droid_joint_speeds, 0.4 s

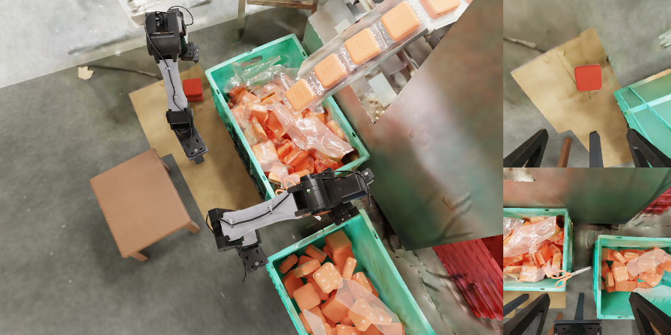R joints -13 77 99 -84 -4 -11, 277 -275 653, 48 -1 -88, -1 -100 1, 92. L joints 66 117 63 -32 1 5, 135 548 285, 2 6 -100, 88 -48 -1, 91. Camera -36 -352 1662, 13 25 -96, 88 -48 0

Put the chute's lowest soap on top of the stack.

[0.00, 0.00, 0.00, 0.00, 0.00, 0.00, 0.00, -0.09, -0.60, 0.13, -0.67, 0.04, 0.17, 0.00]
